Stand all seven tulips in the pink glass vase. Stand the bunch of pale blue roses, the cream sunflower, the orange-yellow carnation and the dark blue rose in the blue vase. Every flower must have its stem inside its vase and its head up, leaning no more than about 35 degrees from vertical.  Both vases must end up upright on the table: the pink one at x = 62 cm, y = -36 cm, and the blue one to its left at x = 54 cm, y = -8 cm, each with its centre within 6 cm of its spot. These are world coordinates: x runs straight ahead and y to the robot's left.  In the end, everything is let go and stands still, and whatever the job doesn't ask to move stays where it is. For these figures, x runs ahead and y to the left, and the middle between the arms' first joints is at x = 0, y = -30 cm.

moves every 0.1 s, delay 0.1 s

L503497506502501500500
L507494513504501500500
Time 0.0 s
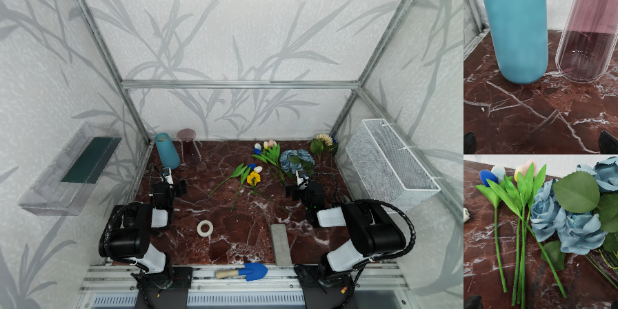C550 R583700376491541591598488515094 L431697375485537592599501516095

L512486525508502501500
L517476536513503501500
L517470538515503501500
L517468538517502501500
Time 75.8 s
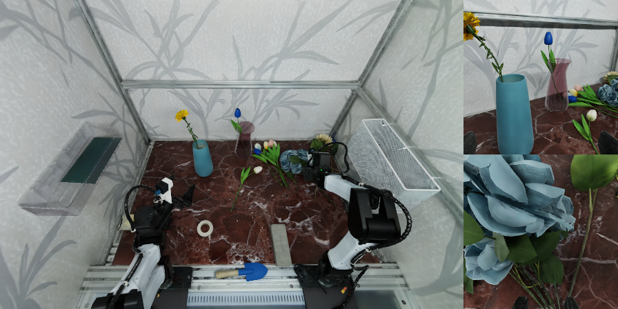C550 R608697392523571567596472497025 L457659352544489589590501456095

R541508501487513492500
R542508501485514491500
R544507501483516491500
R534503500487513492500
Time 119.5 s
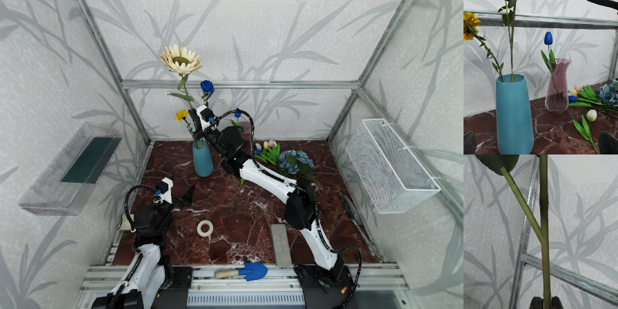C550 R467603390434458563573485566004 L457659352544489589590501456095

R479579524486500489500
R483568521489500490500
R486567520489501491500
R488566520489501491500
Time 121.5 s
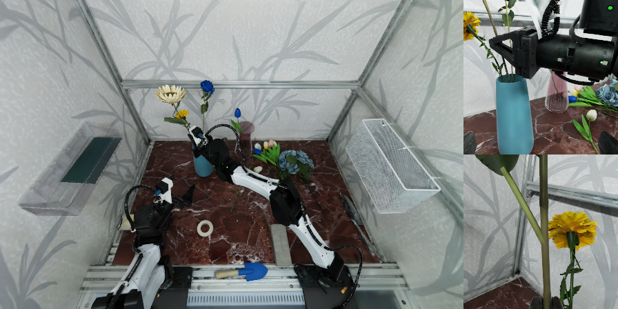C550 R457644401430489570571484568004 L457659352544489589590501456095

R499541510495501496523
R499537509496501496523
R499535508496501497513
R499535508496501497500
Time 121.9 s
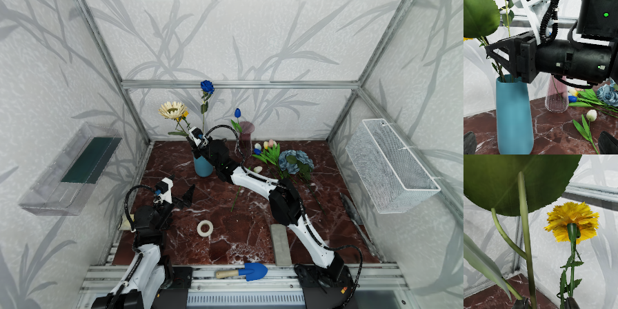C550 R457646401430490571571483568026 L457659352544489589590501456095

R499535508496501497500
R499532507496501497500
R500522505497501498500
R501509502
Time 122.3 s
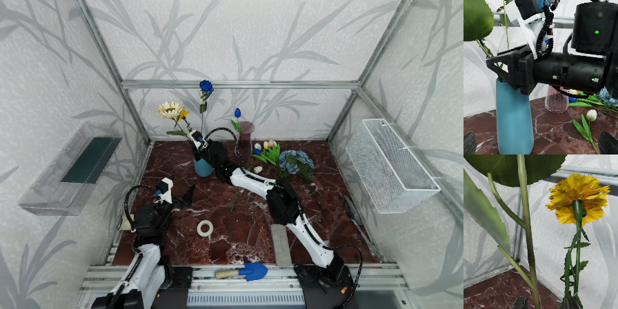C550 R457655403430495572571483568026 L457659352544489589590501456095

hold
R501498499
R500498499
R500496499
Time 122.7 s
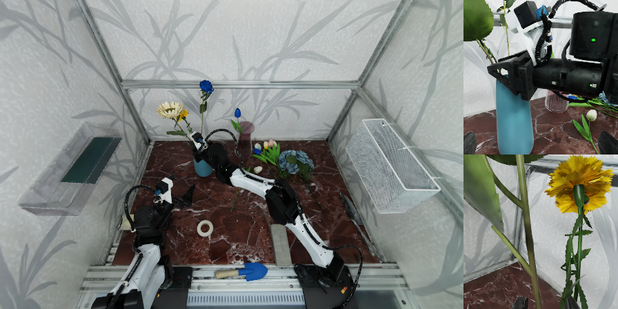C550 R457656403431496572571484568026 L457659352544489589590501456095

R500494499
R500494499
R500494499
R500495499
R500495499
R500495499
R500496499
R504495495
R508495490
R519493481
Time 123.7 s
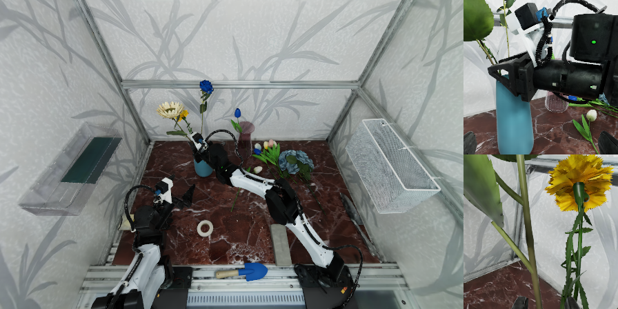C550 R458657403431496572571484568026 L457659352544489589590501456095

R527486473
R535486474499501501500
R539483479499502502500
R535480485500502503500
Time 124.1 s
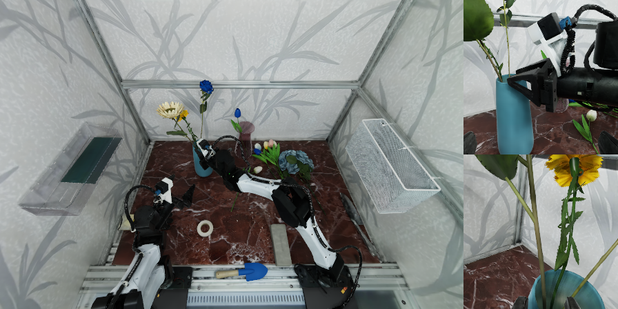C550 R466661396431502572571484569026 L457659352544489589590501456095

R537486492498503502500
R541494497496504501500
R544502497494505499500
R532500498495503500500
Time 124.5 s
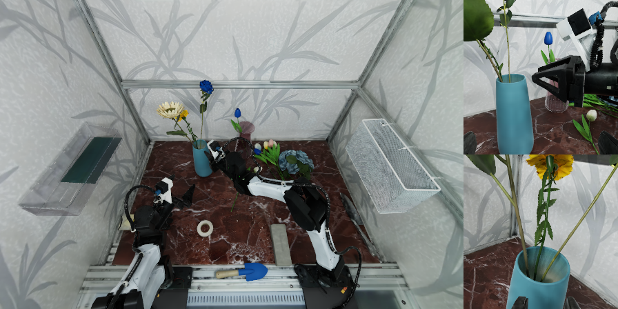C550 R479661393434506575573486566026 L457659352544489589590501456095

R531500497495503500500
R533503496494503499500
R540509494492503498500
R532505496494502498500
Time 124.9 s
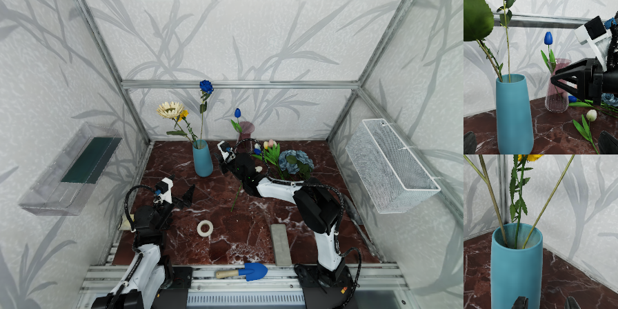C550 R490664392438511577577489563026 L457659352544489589590501456095

R532506496493502498507
R532510494492501497507
R537516492490502496505
R530512494492501497500
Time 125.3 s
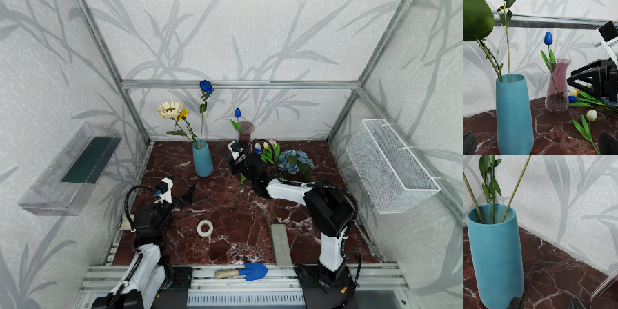C550 R502667392442517580580491560032 L457659352544489589590501456095

R530512494491501497506
R531513492491501497506
R538517491489501496500
R530513493491501497500
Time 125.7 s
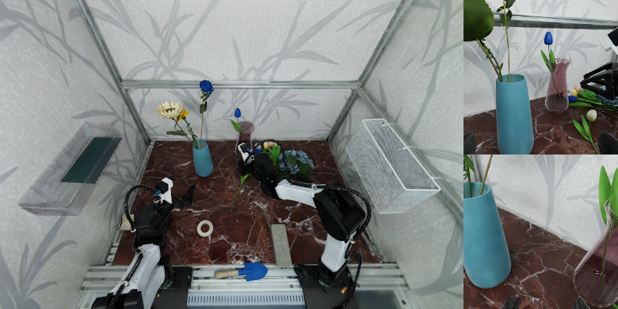C550 R513670392446525581582493557038 L457659352544489589590501456095

R530514493491501497506
R531516491490500497506
R537520490489501496500
R530515492491500497500
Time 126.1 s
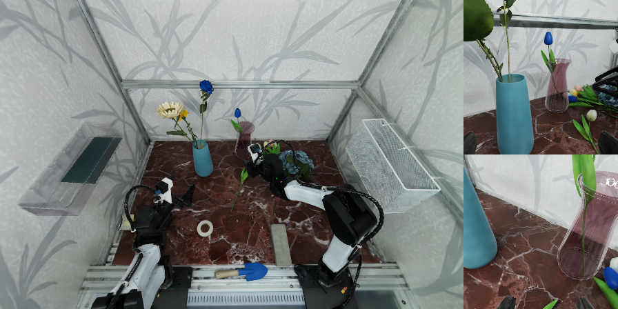C550 R524674392451532581584494554044 L457659352544489589590501456095

R529515491491500497507
R530517490490500497507
R536520488489500496500
R530516491491500497500
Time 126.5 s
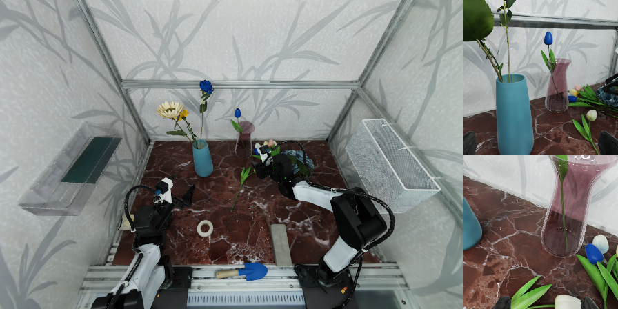C550 R536678391455540580586496550050 L457659352544489589590501456095

R529516490490500496506
R529518489490499496506
R535520487489499495500
R529518488490499496500
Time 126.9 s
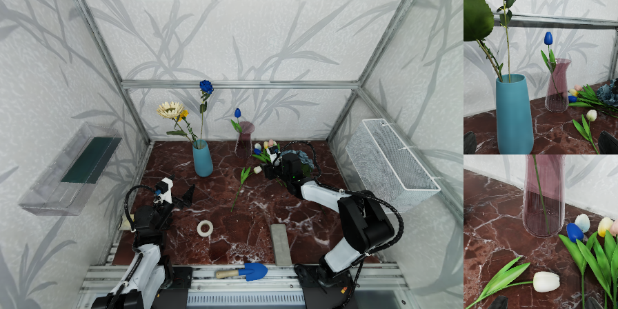C550 R547682391460547579589498546055 L457659352544489589590501456095

R528518488490499496500
R529519487490498496500
R535521486489499496500
R529517488490499496500
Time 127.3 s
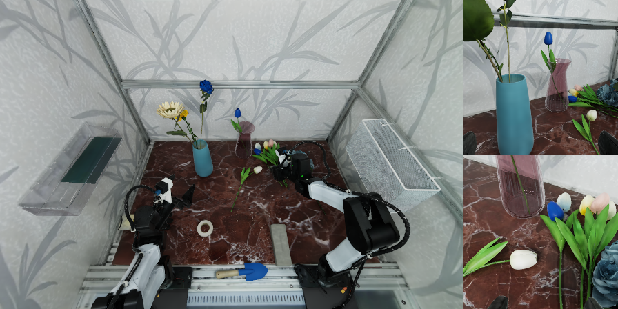C550 R559686390465554577591499542055 L457659352544489589590501456095

R527517487490498496505
R528518487489498496505
R533518487489499497500
R527515489491499497500
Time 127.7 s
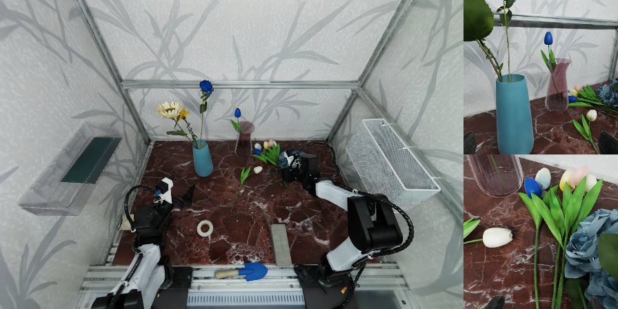C550 R571691389470561573592499538060 L457659352544489589590501456095

R526515489490498497500
R526516489490498497500
R532518490489498497500
R526515493490498498500
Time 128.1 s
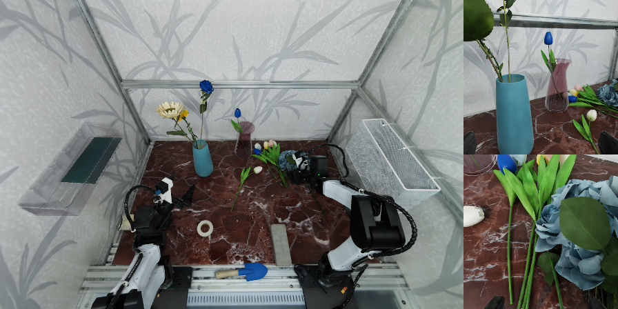C550 R583695387476568570594498534060 L457659352544489589590501456095

R522516493490498499500
R518516493490497499500
R517516493490497499500
R516514493491497500500
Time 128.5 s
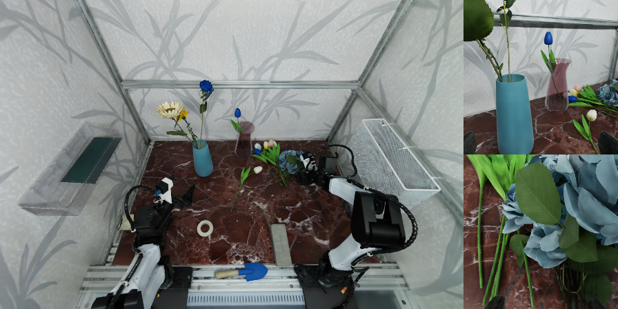C550 R593698387480573566595497531060 L457659352544489589590501456095

R512512493492497500500
R507510494493496501500
R504509495494496501500
R503509495494496501500
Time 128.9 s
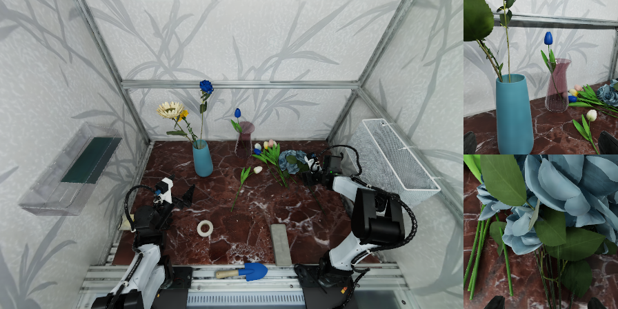C550 R599701386483576563595497530060 L457659352544489589590501456095

R503509495495497501500
R503508495495497501500
R503508496495497502500
R502507496495497502500
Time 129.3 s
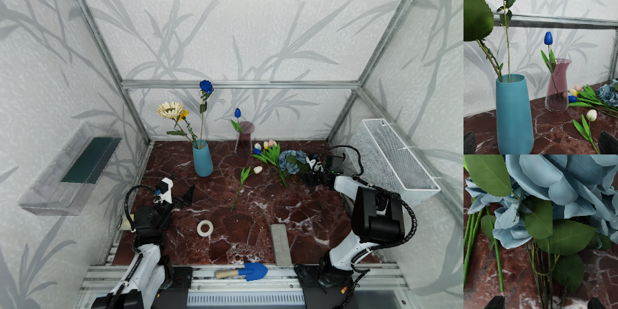C550 R601702386484577561596496529060 L457659352544489589590501456095

R500506497495497502500
R497505496496497502500
R495505496496496502500
R495505496496496502500
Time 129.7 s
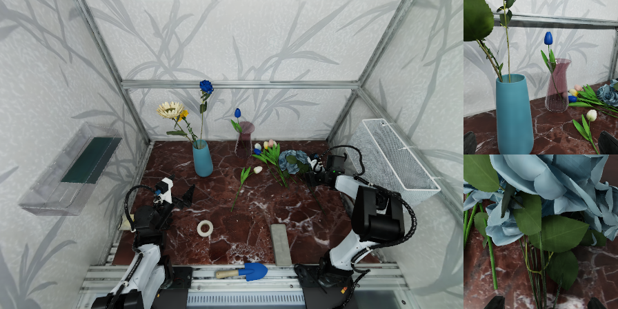C550 R603702386485578561596496529060 L457659352544489589590501456095

R495505496496497502500
R495505497496497502500
R496504497497497502500
R497503498498498502500
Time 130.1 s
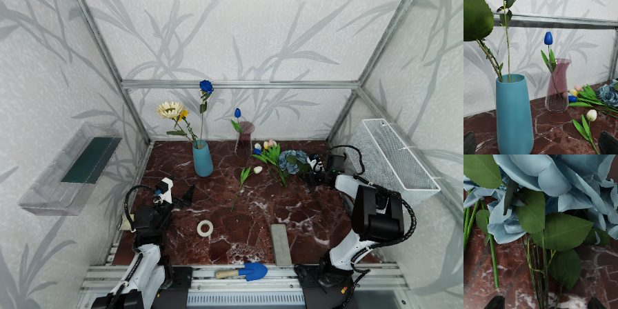C550 R602703385483579559595498530060 L457659352544489589590501456095

R498502498
hold
hold
hold
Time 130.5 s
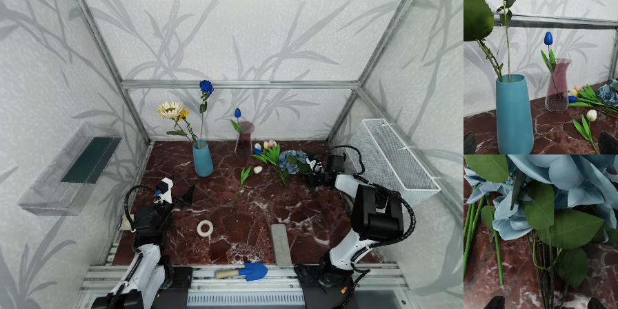C550 R601704385481580557595500532060 L457659352544489589590501456095

hold
R500502503
R499504505
R499511509
R500515514
R500516517
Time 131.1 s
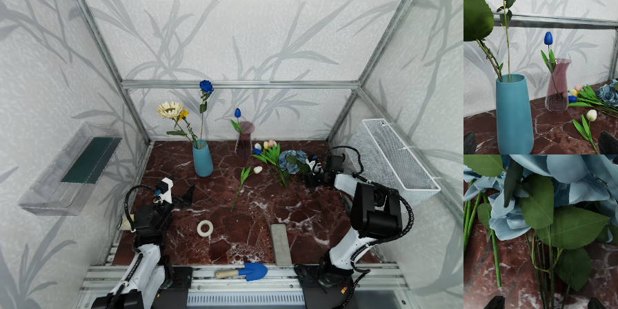C550 R602707385481581556595501532060 L457659352544489589590501456095

R501513517503502499500
R501508516504503499500
R501505516504503499500
R500503515504502499500
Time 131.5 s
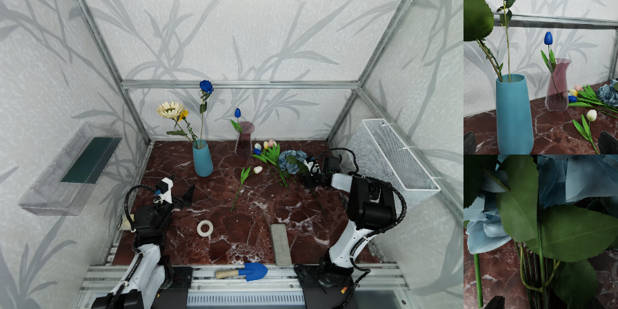C550 R602713388481581555595501531060 L457659352544489589590501456095

R499503513503502499500
R498504511503502498500
R497503509502502498500
R497503509
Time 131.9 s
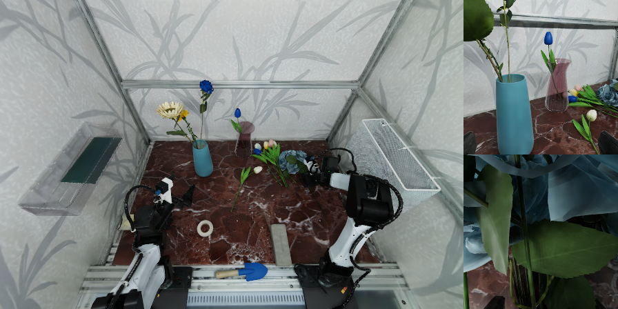C550 R602714391481580556595501531060 L457659352544489589590501456095

R498503509
R499502508502502499495
R499501506502501499495
R499499505502501499494
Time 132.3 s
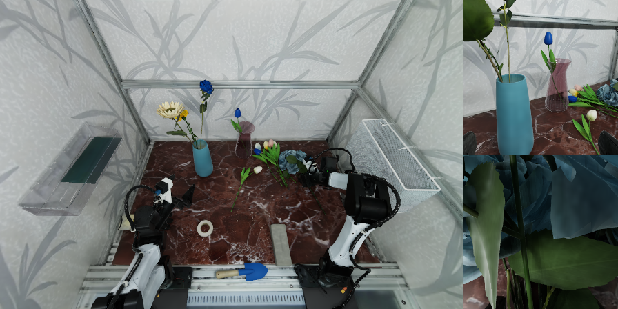C550 R602716392481580557595501531057 L457659352544489589590501456095

R498499504501501499494
R498499504501501499494
R498500504501501499494
R499500503501501499494
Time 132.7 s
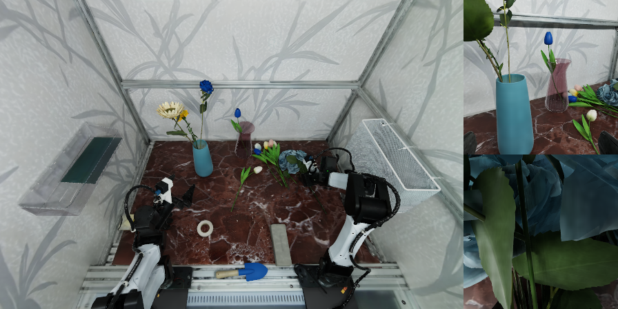C550 R602715392481580557595500531049 L457659352544489589590501456095

R499500502501501499495
R500500501501501499495
R500500501500501500507
hold
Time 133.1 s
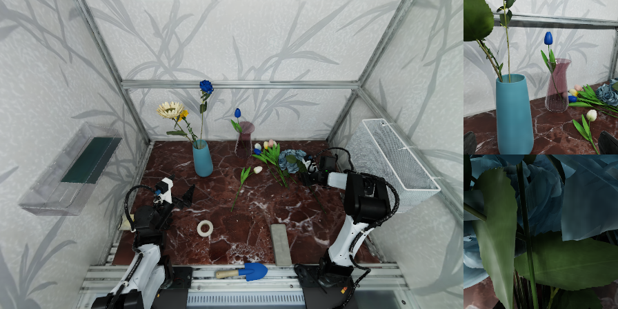C550 R602715393482580558595499530049 L457659352544489589590501456095

hold
hold
R501495498500500500490
R501490498
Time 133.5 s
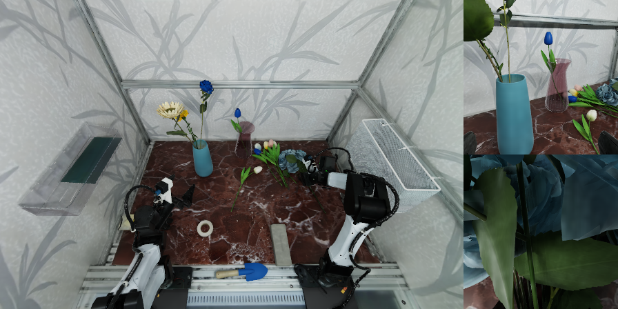C550 R602715393483580558596499530049 L457659352544489589590501456095

R501477496
R501464493
R493449493504499502490
R486438496508499504490
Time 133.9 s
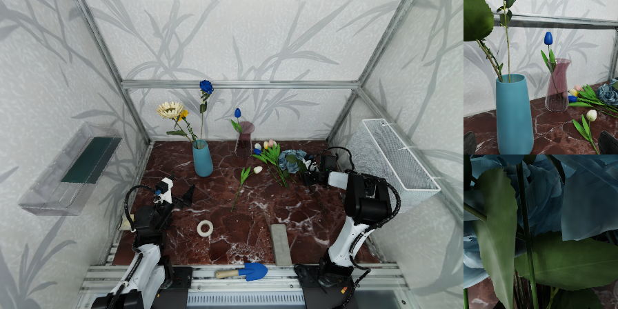C550 R601713392482581556596500529048 L457659352544489589590501456095

R471434500514498509490
R456436501517497513490
R446439500520496517490
R444441500521496519490
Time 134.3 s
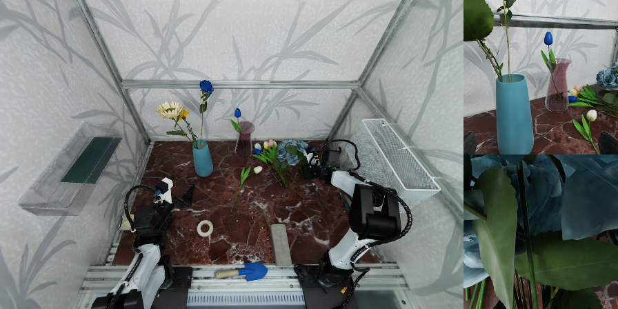C550 R593695392478572566595502530048 L457659352544489589590501456095

R445437503523496519490
R447430506525497519490
R448426506527497520490
R449424505527497520490
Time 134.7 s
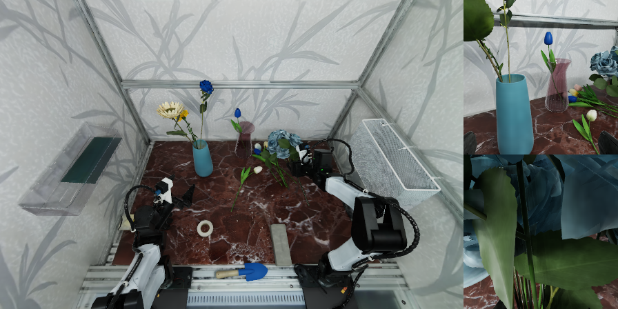C550 R576682392465555576593512535048 L457659352544489589590501456095

R451423505527498520490
R452422504527499520490
R455421503528500520490
R458420502528501520490
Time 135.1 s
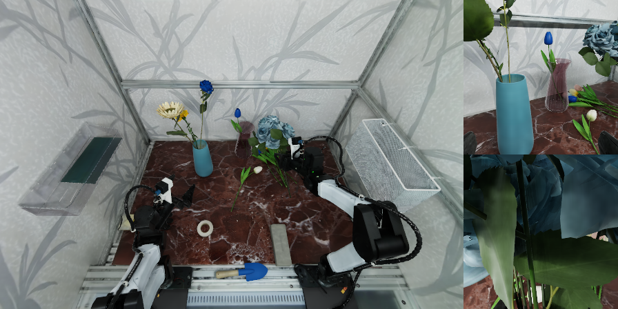C550 R557665394453531582588522542048 L457659352544489589590501456095

R460419501528502520490
R460419502528502520490
R460418504528502521490
R461418505528503521490
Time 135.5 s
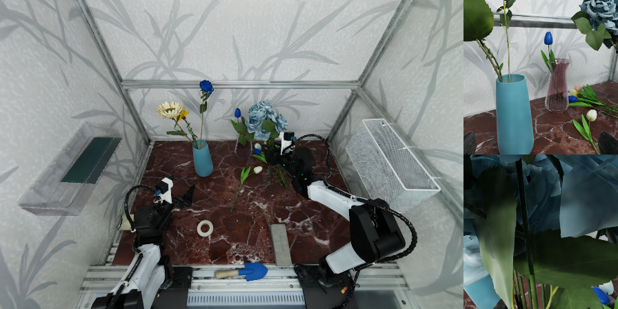C550 R540649394447505585582527550048 L457659352544489589590501456095

R462419503529503521490
R463420501529503521490
R464423500528503521490
R464427499528503521490
